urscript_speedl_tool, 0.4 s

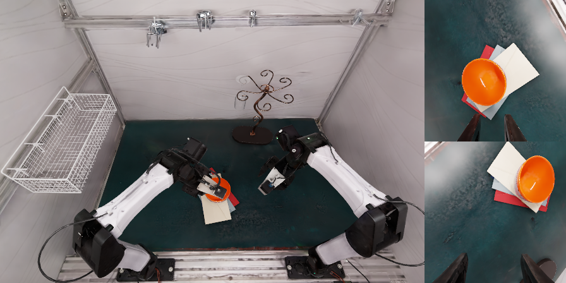R 198 695 379, -42 91 0, -68 -31 66, 60. L -25 695 353, 40 91 12, -48 32 -82, 24. Camera 883, -1 77 64, 100 1 0

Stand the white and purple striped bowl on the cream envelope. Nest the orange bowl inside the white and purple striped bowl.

speedl(in_tool([0.000, 0.000, 0.000, 0.00, 0.00, 0.00]), a=5) # right
rq_move(86) # right
speedl(in_tool([0.001, -0.007, -0.006, 0.02, -0.01, 0.00]), a=5) # left
rq_move(184) # left
